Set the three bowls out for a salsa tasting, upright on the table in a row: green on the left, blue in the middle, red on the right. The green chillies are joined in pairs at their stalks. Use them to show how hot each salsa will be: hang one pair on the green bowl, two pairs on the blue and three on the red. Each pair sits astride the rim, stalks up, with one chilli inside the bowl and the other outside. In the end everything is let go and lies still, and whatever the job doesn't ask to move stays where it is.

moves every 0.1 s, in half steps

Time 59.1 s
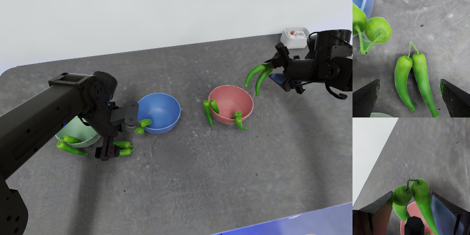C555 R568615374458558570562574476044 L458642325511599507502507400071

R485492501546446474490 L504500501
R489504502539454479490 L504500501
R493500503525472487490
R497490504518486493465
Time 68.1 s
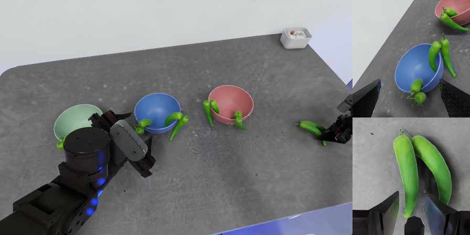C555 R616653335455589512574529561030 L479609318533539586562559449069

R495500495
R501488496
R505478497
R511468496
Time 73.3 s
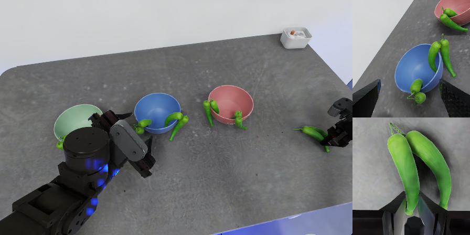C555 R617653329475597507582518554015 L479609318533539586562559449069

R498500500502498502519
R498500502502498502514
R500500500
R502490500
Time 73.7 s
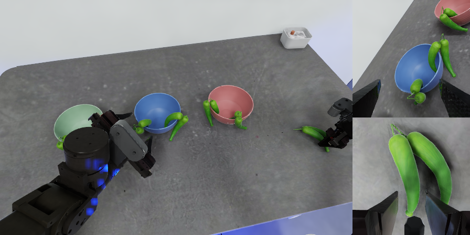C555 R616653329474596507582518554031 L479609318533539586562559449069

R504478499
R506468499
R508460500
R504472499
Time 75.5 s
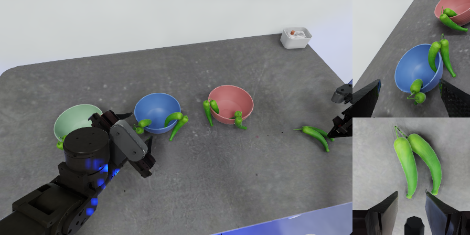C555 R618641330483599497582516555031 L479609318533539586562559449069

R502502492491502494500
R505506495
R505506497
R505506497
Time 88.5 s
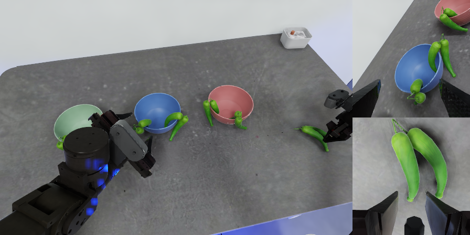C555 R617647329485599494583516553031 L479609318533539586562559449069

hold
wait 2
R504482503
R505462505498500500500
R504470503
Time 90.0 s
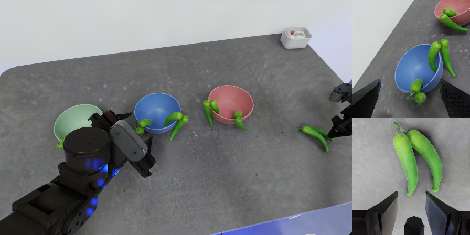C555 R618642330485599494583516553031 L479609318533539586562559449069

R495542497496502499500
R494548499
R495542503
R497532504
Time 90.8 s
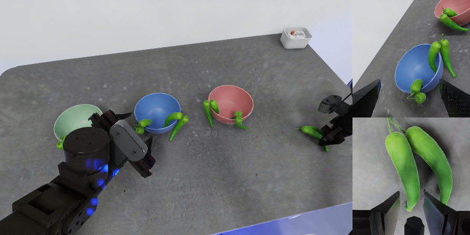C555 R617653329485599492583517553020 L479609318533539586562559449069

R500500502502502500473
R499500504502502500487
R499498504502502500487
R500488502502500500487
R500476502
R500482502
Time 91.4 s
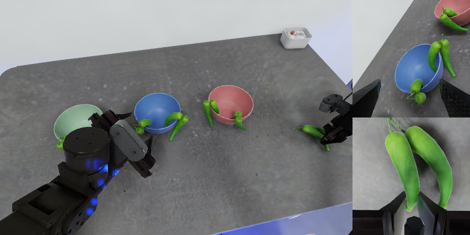C555 R617651329485599493583516553014 L479609318533539586562559449069

R498496500503500505490
R498510498
R500514500
R500510502
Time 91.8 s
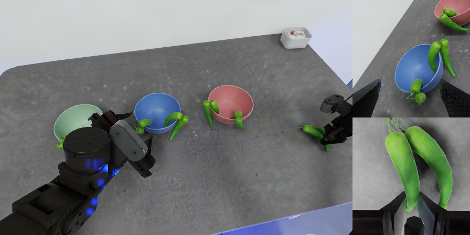C555 R617652329484599494583517552014 L479609318533539586562559449069

R498506502
R498502500500498500519
R498500500500498500519
R498502500500498500515
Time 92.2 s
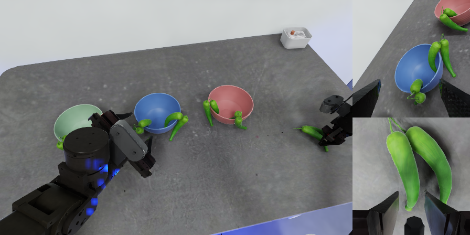C555 R617652329484599494583517553030 L479609318533539586562559449069

hold
R500490502
R502478502
R504466501
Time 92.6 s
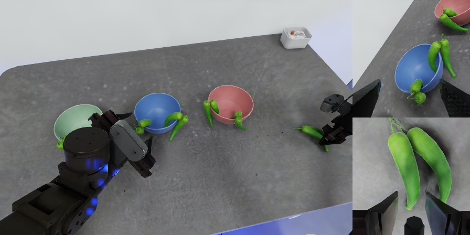C555 R617651329484598494583517553031 L479609318533539586562559449069

R506460501
R504474499
R502488498
R502496498
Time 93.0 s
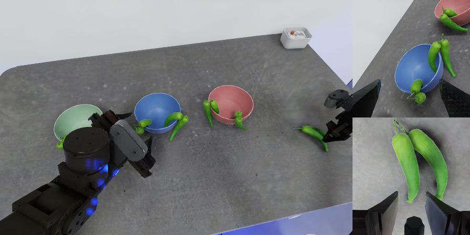C555 R617647329484598494583517553031 L479609318533539586562559449069

R502496498
R502496498
R502496498
R502496500
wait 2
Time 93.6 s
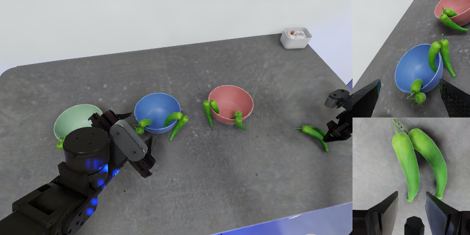C555 R617647329484598494583517553031 L479609318533539586562559449069

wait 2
R504480503498504498500
R505462503498506498500
R502472500
R499490496
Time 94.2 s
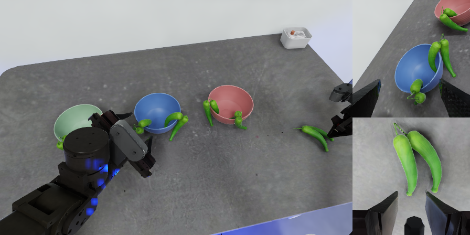C555 R618641330485599495584516552031 L479609318533539586562559449069

hold
hold
hold
R498522498
R495542497496500497500
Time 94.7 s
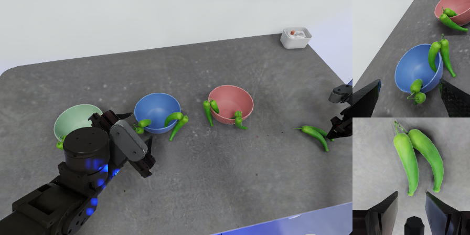C555 R618643329485599494584516551031 L479609318533539586562559449069

R494550501
R493548503
R497538504
R498530502
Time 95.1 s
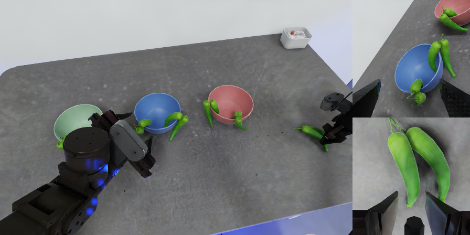C555 R617651329486599493584516551031 L479609318533539586562559449069

R498518502500500500495
R498510502500500500495
R498506502500500500470
R498506502500500500473
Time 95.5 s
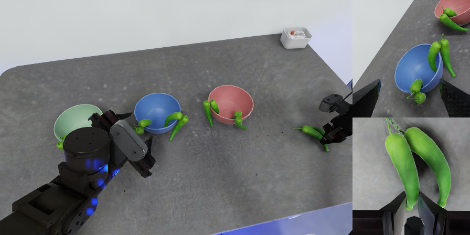C555 R617652329486599493584516551014 L479609318533539586562559449069

R498504502500500500487
R498506500500500500487
R498494500500500502487
R498480500
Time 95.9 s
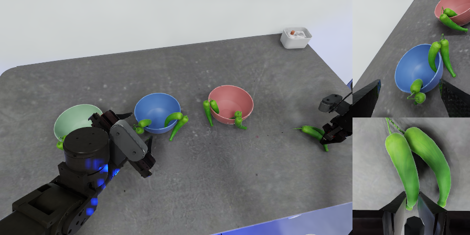C555 R617652329486599493584516551014 L479609318533539586562559449069

R496486497
R496498497503500505490
R498508500503500505490
R500512502
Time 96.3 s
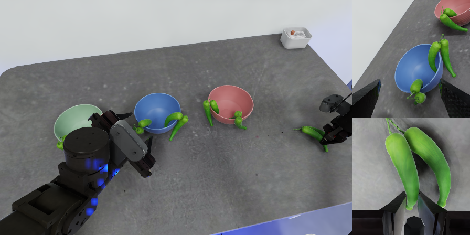C555 R616652329484599493584517551014 L479609318533539586562559449069

R501508504
R500504502
R500502502502498502519
R500502502502498502519
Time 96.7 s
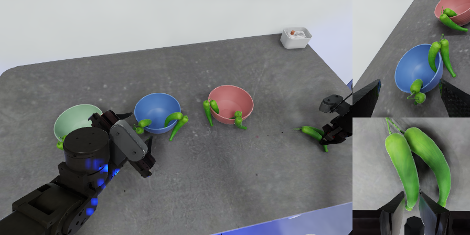C555 R616652329484599493584517551023 L479609318533539586562559449069

R500502500502498502515
hold
R500490500
R502478502
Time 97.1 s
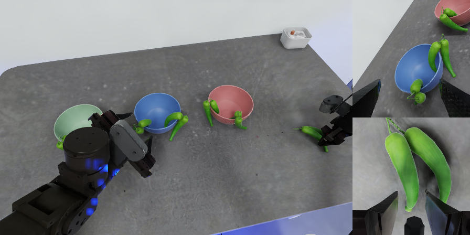C555 R616652329483598493584518552031 L479609318533539586562559449069

R504466503
R506458501
R504470499
R500486498
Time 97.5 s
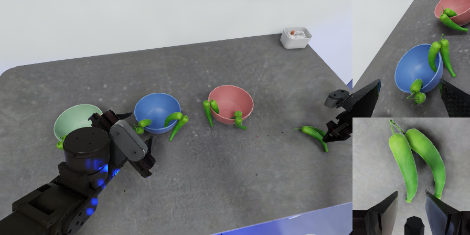C555 R617647329483598494584517552031 L479609318533539586562559449069

R498494500
R500494500
R500494500
R500494502
R500496502
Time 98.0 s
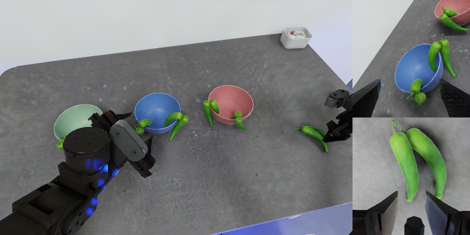C555 R617647329483598494584518552031 L479609318533539586562559449069

hold
hold
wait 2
R502480500500500498500
R504462501
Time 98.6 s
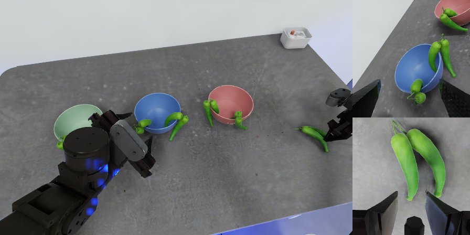C555 R617644329483598494584517552031 L479609318533539586562559449069

R504468501
R500490498
R501502496
hold
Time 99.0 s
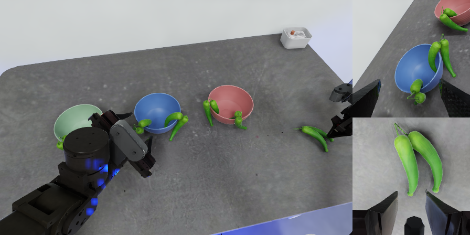C555 R617641330484599495584517552031 L479609318533539586562559449069

hold
hold
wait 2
R498522498496502497500
R495542497
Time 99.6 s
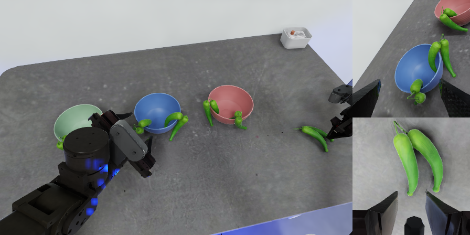C555 R617644329485599493584517552031 L479609318533539586562559449069

R494550499
R497544504
R499534504
R497528504
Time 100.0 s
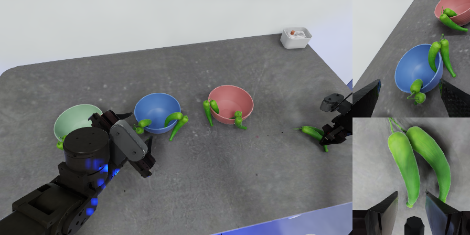C555 R616651329485599493584517552031 L479609318533539586562559449069

R497516504500502498494
R500506502500502498494
R500502502500500500470
R500502500500500500473
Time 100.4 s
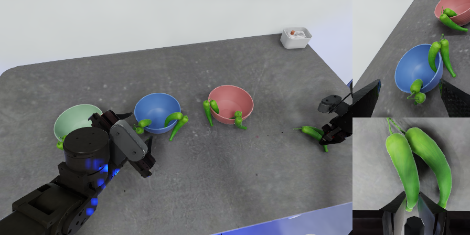C555 R616652329485599493584516551014 L479609318533539586562559449069

R500502500502500500487
R500502502502502500487
R500488502500502500487
R500476502
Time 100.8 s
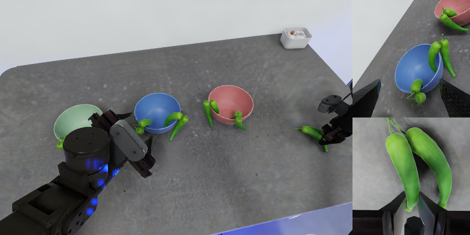C555 R616652329485599493584516551014 L479609318533539586562559449069

R500484500504500501490
R502496500506500499490
R502510500
R501514504
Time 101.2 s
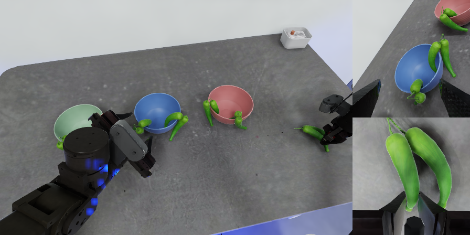C555 R616652329486599494585515551014 L479609318533539586562559449069

R501508504
R500504502
R498502500500500502519
R500500500500500502519
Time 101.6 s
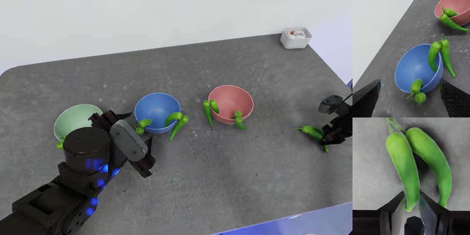C555 R616652329486599495585515551023 L479609318533539586562559449069

R498500500500500502514
R500500502
R500488502
R502478502
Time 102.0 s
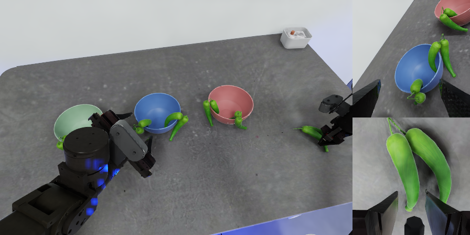C555 R616652329485599495585515551031 L479609318533539586562559449069

R504468501
R504462501
R502474500
R500488498
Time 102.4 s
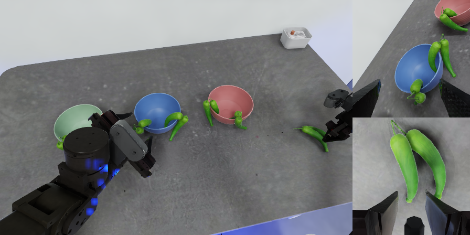C555 R617647329485599495585515551031 L479609318533539586562559449069

R500496498
R500496500
hold
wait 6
R502480500
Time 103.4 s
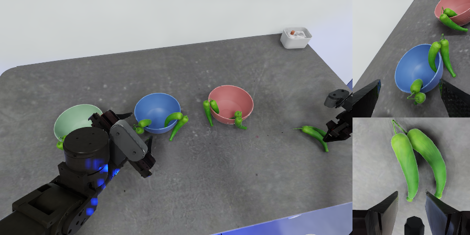C555 R617646329485599495585516551031 L479609318533539586562559449069

R504462501498502502500
R504470501
R501490496
R499502496
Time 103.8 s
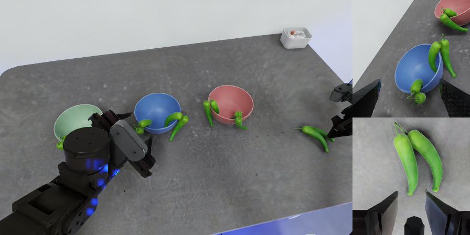C555 R618641330485599494585516551031 L479609318533539586562559449069

hold
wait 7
R496520499
R494540499498502498500
R494550499
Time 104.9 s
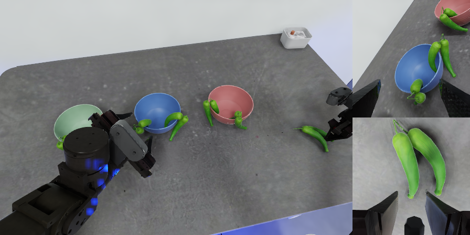C555 R617646329484599493585517550031 L479609318533539586562559449069

R496546501
R500534502
R500528502
R500516500500500498495
